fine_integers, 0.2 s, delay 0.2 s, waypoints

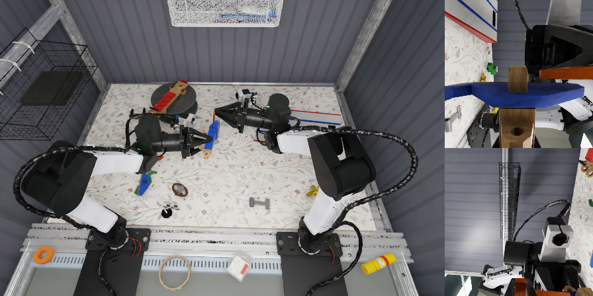R 334 -13 252, 15 99 7, 2 6 -100, 9. L 262 17 194, 12 -99 -6, -1 -7 100, 22. Camera -189 -47 818, 56 3 -83, 3 -100 -1
33383,-1279,25194,-15024,1082,-1245,882,26197,1671,19360,16343,861,1044,2175

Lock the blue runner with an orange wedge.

32942,-1365,24712,-15083,1128,-1094,0,26225,1628,19281,16317,912,1029,0
